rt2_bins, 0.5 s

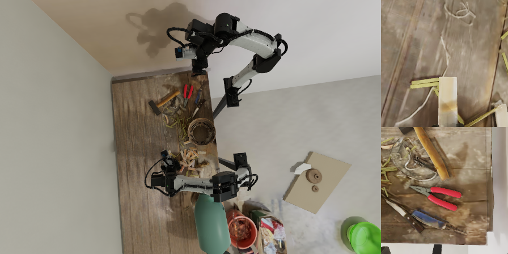R 272 -299 303, 43 1 -90, 3 -100 0, 94. L 438 143 58, 8 -58 -81, -96 -26 9, 14. Camera 313 93 960, -1 -14 -99, -100 9 0

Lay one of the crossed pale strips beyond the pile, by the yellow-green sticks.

0 128 128 128 128 128 128 0 165 150 112 130 138 133 228
